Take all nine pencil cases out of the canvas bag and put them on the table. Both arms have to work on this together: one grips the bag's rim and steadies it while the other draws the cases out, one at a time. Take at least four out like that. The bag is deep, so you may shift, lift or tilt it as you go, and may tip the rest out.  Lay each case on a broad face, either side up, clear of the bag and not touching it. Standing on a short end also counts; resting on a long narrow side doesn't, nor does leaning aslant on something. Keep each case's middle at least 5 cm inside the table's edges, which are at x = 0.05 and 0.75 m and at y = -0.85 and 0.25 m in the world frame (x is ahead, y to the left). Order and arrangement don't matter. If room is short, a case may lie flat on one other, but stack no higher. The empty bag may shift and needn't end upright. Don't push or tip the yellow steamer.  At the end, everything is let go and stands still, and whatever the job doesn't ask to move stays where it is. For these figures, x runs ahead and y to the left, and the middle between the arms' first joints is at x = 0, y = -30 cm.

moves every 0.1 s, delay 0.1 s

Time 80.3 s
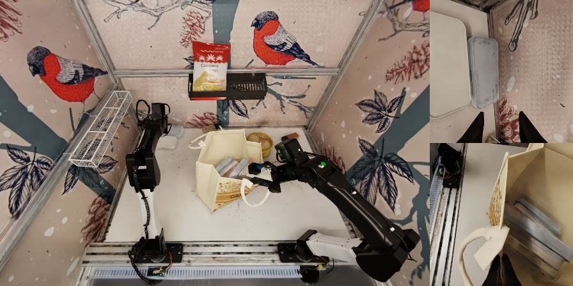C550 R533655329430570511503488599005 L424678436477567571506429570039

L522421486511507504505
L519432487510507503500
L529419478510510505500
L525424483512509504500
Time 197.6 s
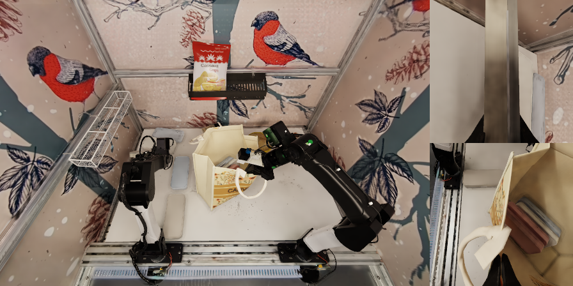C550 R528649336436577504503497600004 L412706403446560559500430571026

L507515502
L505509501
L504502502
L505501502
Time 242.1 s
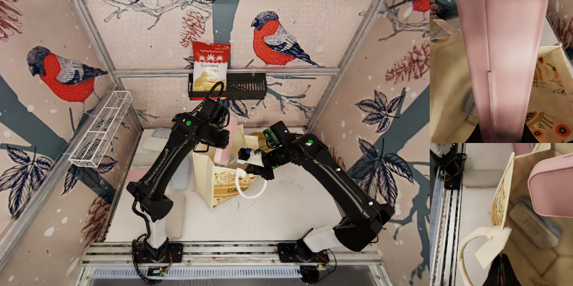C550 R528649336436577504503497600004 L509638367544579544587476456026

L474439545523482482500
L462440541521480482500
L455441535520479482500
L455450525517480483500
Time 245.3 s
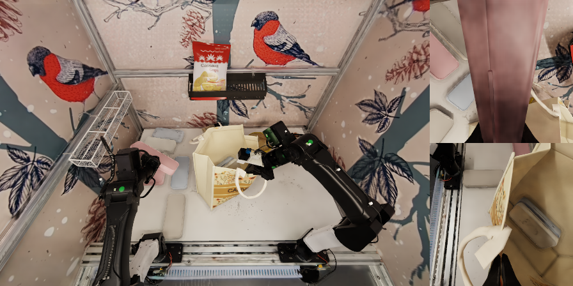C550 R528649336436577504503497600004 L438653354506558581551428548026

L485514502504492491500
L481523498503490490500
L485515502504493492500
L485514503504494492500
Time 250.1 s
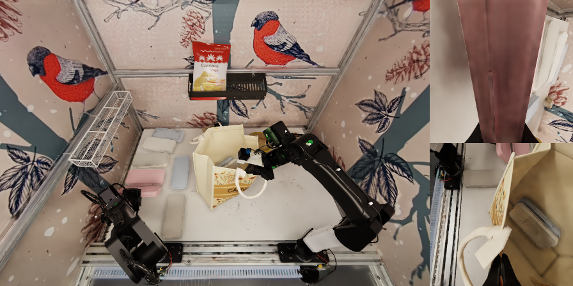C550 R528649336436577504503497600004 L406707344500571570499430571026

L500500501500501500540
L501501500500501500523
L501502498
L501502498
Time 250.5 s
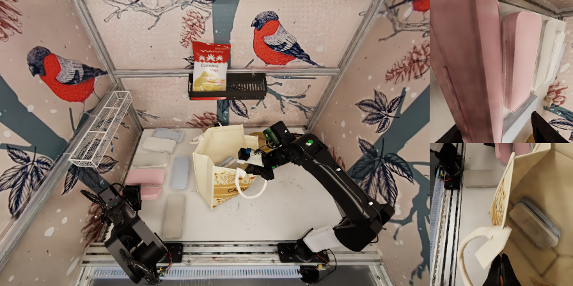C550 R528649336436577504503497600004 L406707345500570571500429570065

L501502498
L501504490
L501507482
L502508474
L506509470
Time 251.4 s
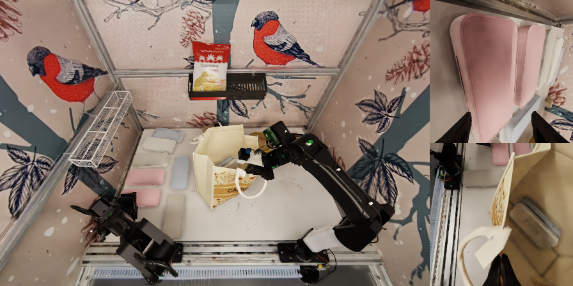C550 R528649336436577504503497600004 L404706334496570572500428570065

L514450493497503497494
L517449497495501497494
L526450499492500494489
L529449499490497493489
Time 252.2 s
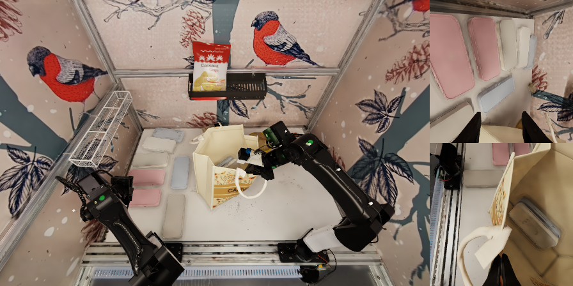C550 R528649336436577504503497600004 L413666339497569572510429569042

L536457505489497500489
L537461510491499503489
L537469512494503506489
L533472514496505509489
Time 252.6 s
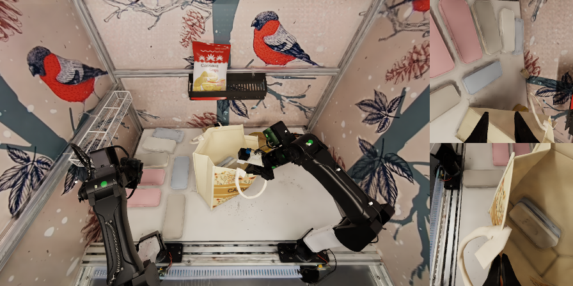C550 R528649336436577504503497600004 L429648345503571570521431569025

L527479513499507511489
L524483513501509513490
L511491507500504511492
L511489508503506512495
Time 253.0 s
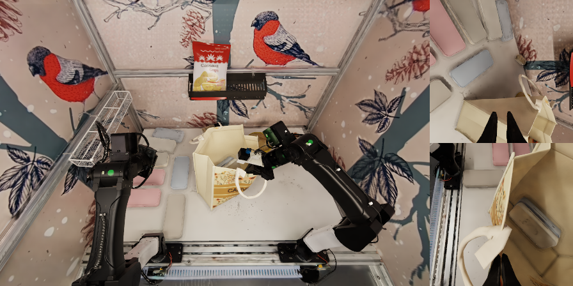C550 R528649336436577504503497600004 L442640351508570571538432563008

L514487511505510514500
L521486513506515516500
L524485516508518517500
L522486516508518518500
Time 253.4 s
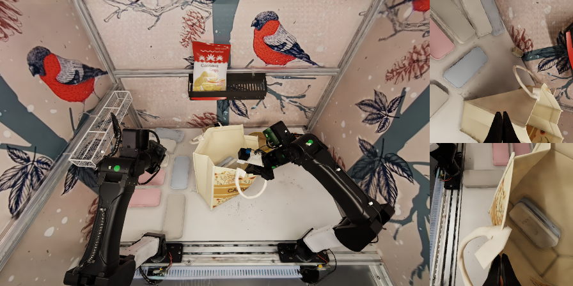C550 R528649336436577504503497600004 L450637354512569571554435554002

L522486515508518518500
L523486515509519519500
L524487514509519519500
L524489514508519519500
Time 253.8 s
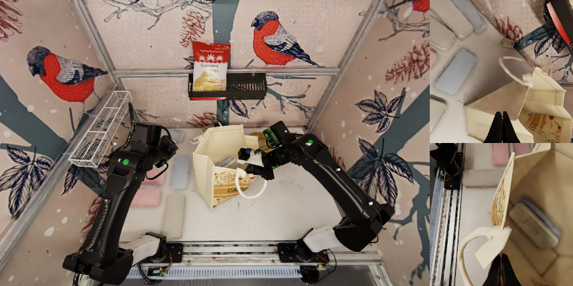C550 R528649336436577504503497600004 L459635357518567572571440537002

L524489514508519519500
L524490515508519519500
L525492514507520520500
L527493514507520520500
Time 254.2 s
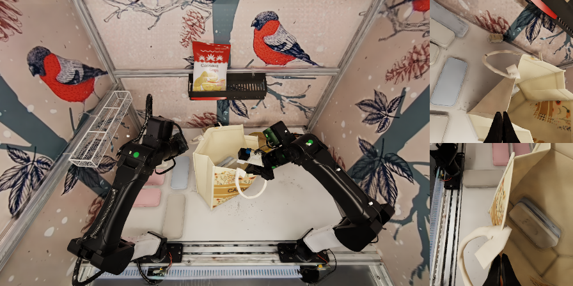C550 R528649336436577504503497600004 L469634361525566571586451515002

L528494514506520520500
L528498514505520520500
L527501514504520521500
L527507512501520522500
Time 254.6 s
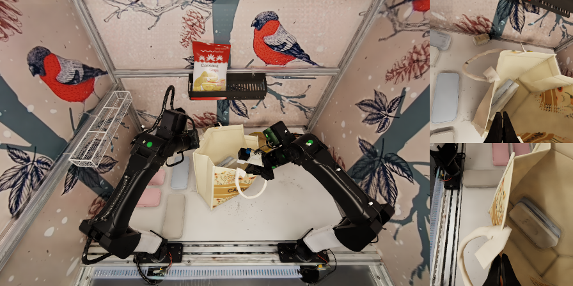C550 R528649336436577504503497600004 L482632366532566568594467489002

L528511511500519522500
L528517511498519523500
L527522510496519523500
L524528510494518523500
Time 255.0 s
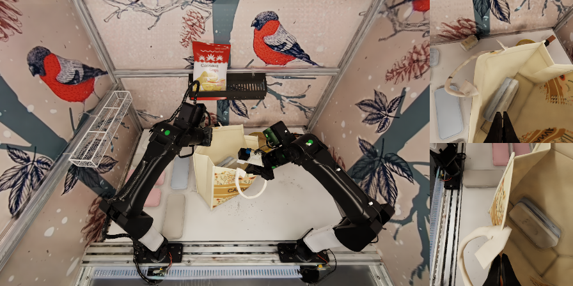C550 R528649336436577504503497600004 L494634371534571562593484467002

L522534509493518523500
L512528503493513519500
L509532500492511518500
L508535499491511517500
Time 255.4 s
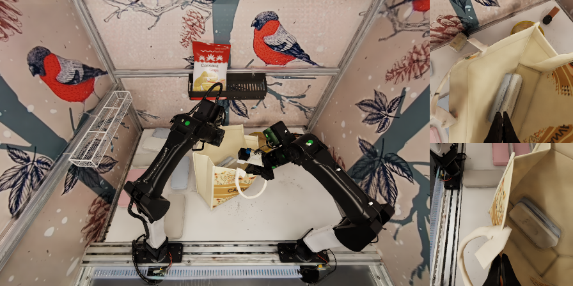C550 R528649336436577504503497600004 L502643376531580552588497452002

L507534499492510516500
L505541498490510516500
L502546496489509516500
L501547495489509516500
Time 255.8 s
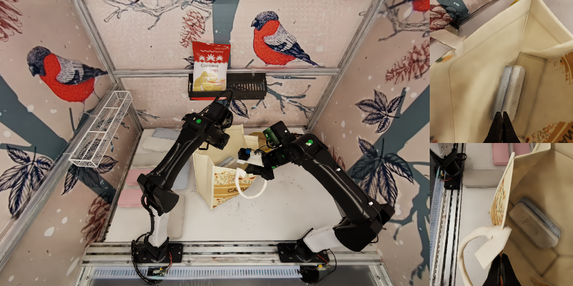C550 R528649336436577504503497600004 L506653377526587543582504442002

L500537494492507512500
L498542492491506513500
L496546491490506513500
L497549492490506513500
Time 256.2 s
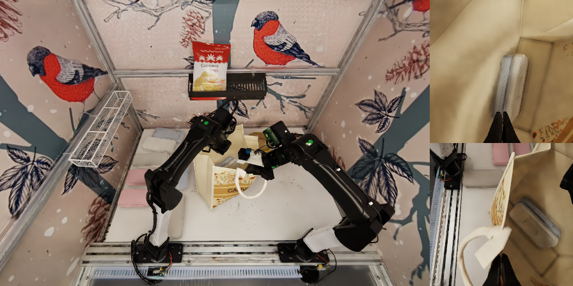C550 R528649336436577504503497600004 L506664376520592534576507436002

L498543495492505511500
L498544495492505511500
L498542494492505511500
L497542493492505511500
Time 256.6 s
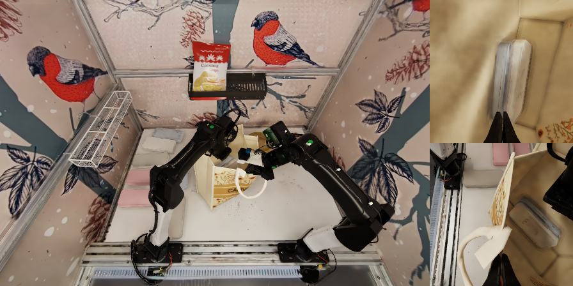C550 R528649336436577504503497600004 L506676374514596525572508431002

L497534494494504510500
L496531494494503509500
L496526495495502509500
L495526495495502509500
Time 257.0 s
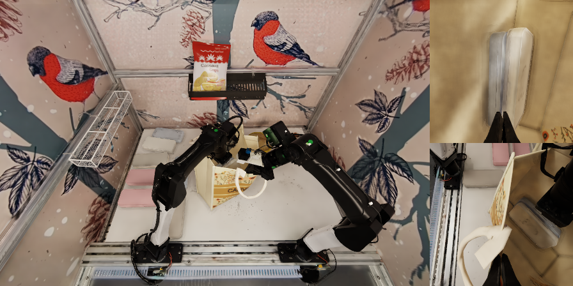C550 R528649336436577504503497600004 L507684373509598519569508428002

L494526494495502509500
L494524493495502509500
L494521494496501508500
L494520494496501508500
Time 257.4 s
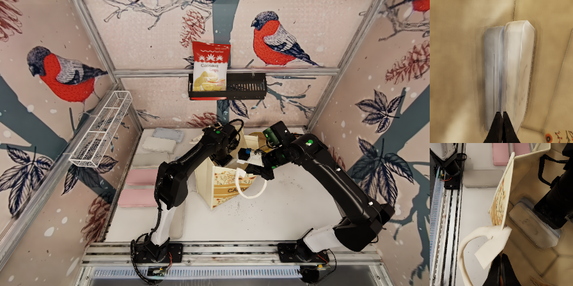C550 R528649336436577504503497600004 L507688373507598517567508426002

L493520493496501508500
L493520493495501509500
L493518493496501508500
L493515494496501508500
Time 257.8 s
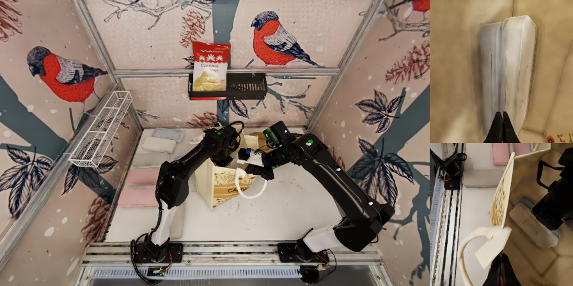C550 R528649336436577504503497600004 L507692373506599515566508425002

L493511494497500507500
L493510494497500507500
L493509494497500507500
L493509494497500506500
L493509494497500506500
L493509494497500506500
L493509494497500506500
L493509494497500506500
L493508494497500506500
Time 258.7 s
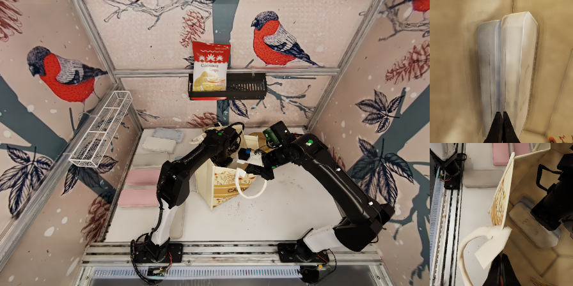C550 R528649336436577504503497600004 L507693373504599514566508425002

L494507494497500505500
L495504496498500504500
L496501497
L497500497
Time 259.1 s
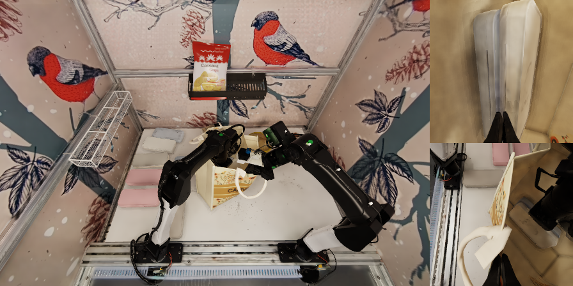C550 R528649336436577504503497600004 L506695372501599513565509425002

L498500498
L498500498
L498500498
L498500498
L498500498
L498500498
L499500498
L499500498
L498500498
L498500499
hold
L500506498
L500513497
L501519496
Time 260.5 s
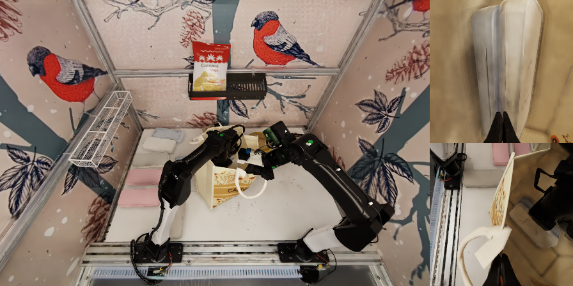C550 R528649336436577504503497600004 L505696371499599512565509424002

L503520497
L505511500
L505509498500499498505
L509507493499499498505
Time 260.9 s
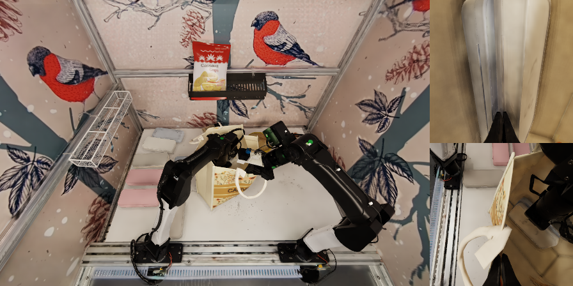C550 R528649336436577504503497600004 L504699371497599513564512424001

L513506488
L517505484
L520504480498499497500
L520496480496499496500
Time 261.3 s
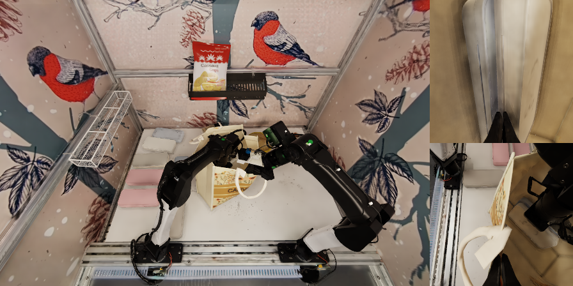C550 R528649336436577504503497600004 L505699371495599516564515425002

L517488482495499495500
L513480485495499495500
L508472490496498496500
L501480494492497496520
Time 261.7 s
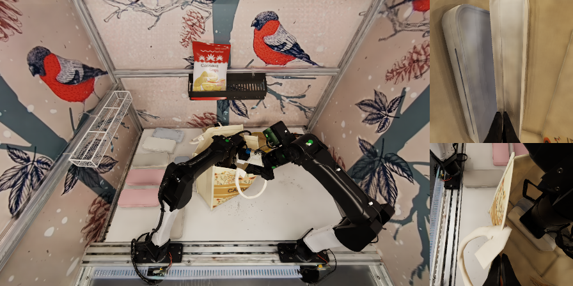C550 R528649336436577504503497600004 L510696366498599514563512423002

L497492493488497495520
L494505491484497495511
L492510491482498495522
L494507493483498494521
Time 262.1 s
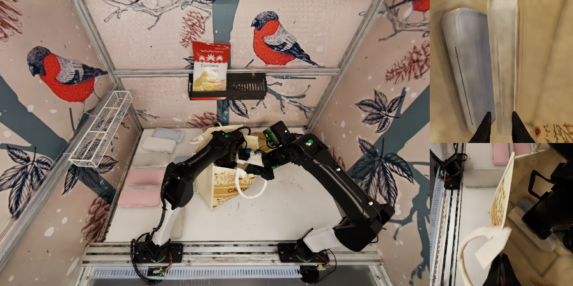C550 R528649336436577504503497600004 L510693365501600506564504423027

L497503493484499492510
L499499493488500493500
L500497494492500495500
L502495495495500496500
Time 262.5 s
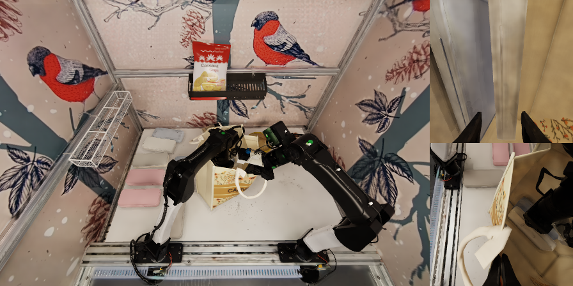C550 R528649336436577504503497600004 L508696365505600493565491425042

L502495497497500497500
L501495498497500497500
L501496499498500498500
L501496499
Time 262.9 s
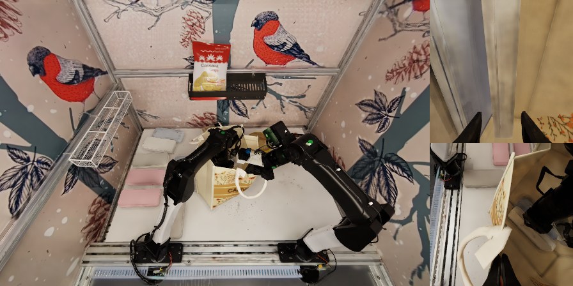C550 R528649336436577504503497600004 L509696364507599491565489425042

L500496500
L500496499
L500496499
L500496500
L500496500
L500496499
L500496500
L500496500
L500496500
L500496500
L500496499
L500496500
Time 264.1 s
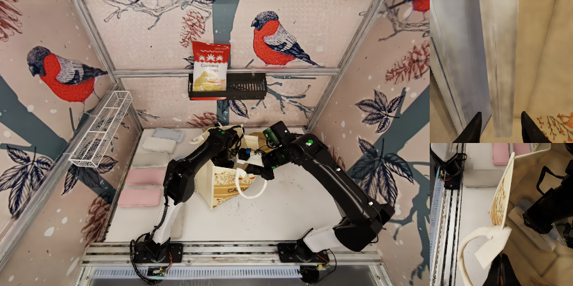C550 R528649336436577504503497600004 L509696364507599490564488424042

L500498500
L500498500
hold
hold
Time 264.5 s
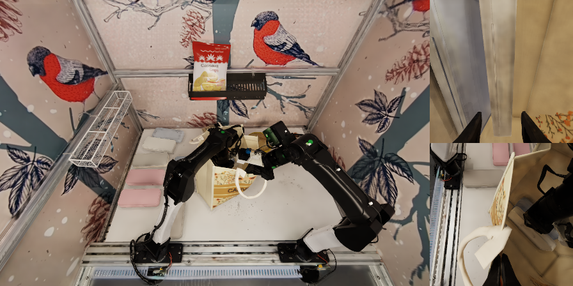C550 R528649336436577504503497600004 L509695364508599490564487424042

L507503505503498497500
L513506509505497495500
L513507509506497495500
L512510507505497495500
L509510505504497496500
L508508504504497496500
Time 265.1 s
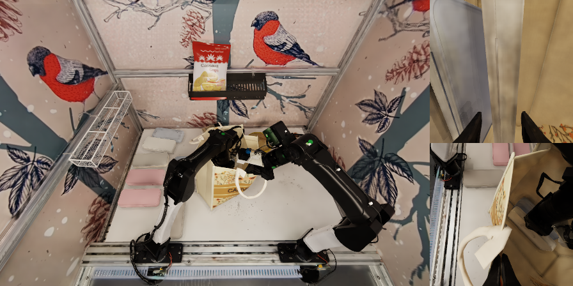C550 R528649336436577504503497600004 L511699365510599492565487425042

L507504504504498496500
L507502502504498497500
L506501501504498497500
L505501500503498497500
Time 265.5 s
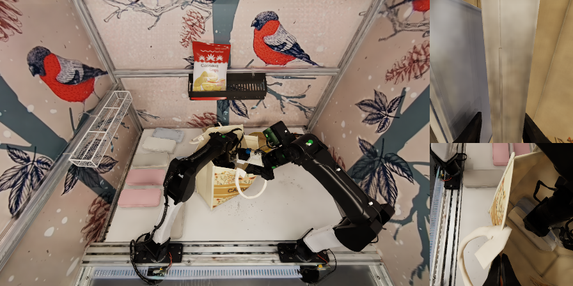C550 R528649336436577504503497600004 L512704366511599493565487425042

L505500499503498497500
L506495500504498497500
L506493500504498497500
L505490500504499497500
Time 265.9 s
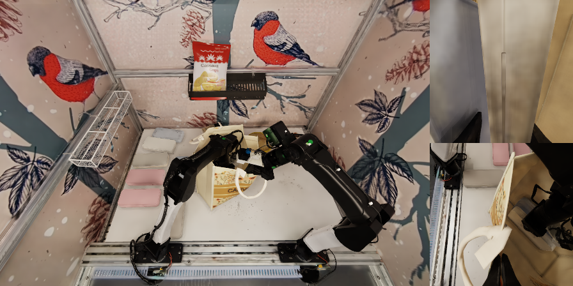C550 R528649336436577504503497600004 L512706366511599492566487426042

L504491500503499498500
L504490499503499498500
L503490499503499498495
L503490499503499498495
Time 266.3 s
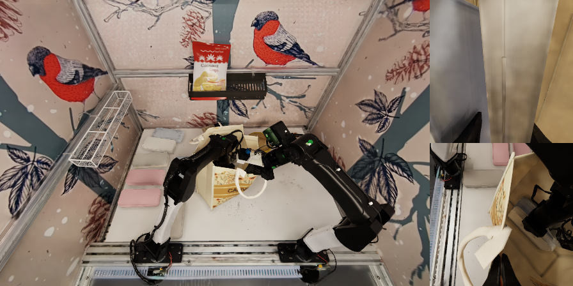C550 R528649336436577504503497600004 L512706366512599493566487426042

L503490499503499498490
L503490499503499498490
L503490499503499498490
L502491500503499499490
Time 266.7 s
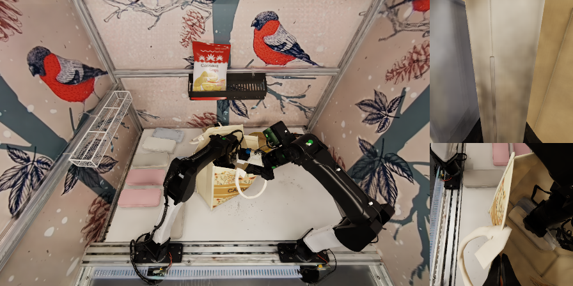C550 R528649336436577504503497600004 L512706366512599493566486426029

L502492501503499499490
L502493502503499499495
L501493501503499499495
L501493501502499499495
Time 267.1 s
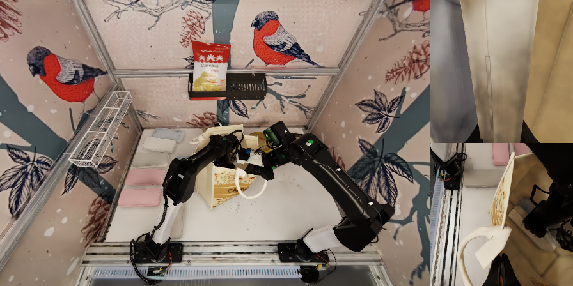C550 R528649336436577504503497600004 L513706366512599493566487426027

L501492501502500499505
L501492502
L501492502
L501493502
L501492502
L501492502
L501492502
L501492502
L501492502
L501493502
L501493502
